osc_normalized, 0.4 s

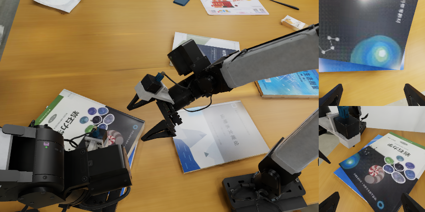R 182 -20 105, -23 86 -45, 97 24 -4, 95. L 46 98 61, 20 -11 -97, -38 -92 3, 95. Camera -112 28 567, 58 -18 -80, -18 -98 9

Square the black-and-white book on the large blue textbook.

[0.087, 0.008, -0.055, -0.250, -0.076, -0.023, -1.00, 0.185, 0.075, 0.101, 0.078, 0.051, -0.210, -1.00]
